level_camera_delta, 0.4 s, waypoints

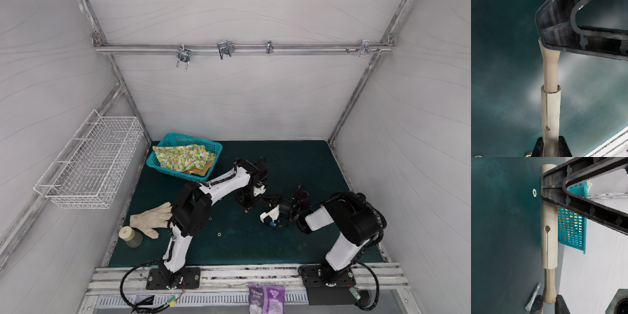R 127 801 426, -84 27 47, -18 -95 24, 10. L 59 793 375, 8 99 -15, 68 -16 -71, 11. Camera 882, 0 76 65, 100 -1 0

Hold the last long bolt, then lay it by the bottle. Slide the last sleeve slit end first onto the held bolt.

R500500500500500500490 L510501510500499501489
